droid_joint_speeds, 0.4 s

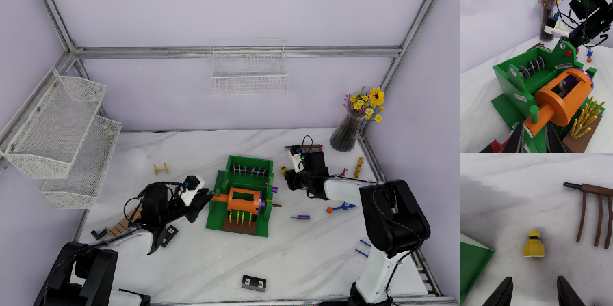R joints 13 106 57 4 -3 -3, 457 -194 54, 67 19 -72, 28 -96 0, 43. L joints -13 79 25 35 38 15, 323 118 148, 57 -78 -26, -81 -59 -3, 23. Camera -116 60 878, 64 -2 -77, -2 -100 0

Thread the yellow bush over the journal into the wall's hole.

[0.00, 0.07, 0.03, 0.04, 0.00, 0.00, 0.54, 0.00, 0.00, 0.00, 0.00, 0.00, 0.00, 0.75]
